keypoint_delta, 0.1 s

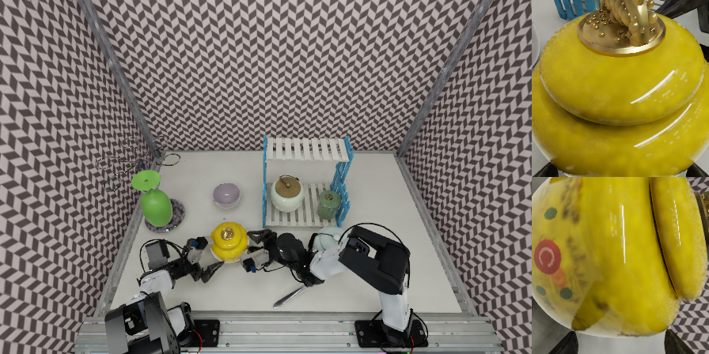R -50 825 397, -79 32 52, -6 -89 45, 62. L -177 834 357, 70 44 57, 62 3 -78, 90. Camera 882, 0 77 64, 100 0 0

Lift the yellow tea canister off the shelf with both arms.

R490493483490497486489488488 L511498493512471485533477489
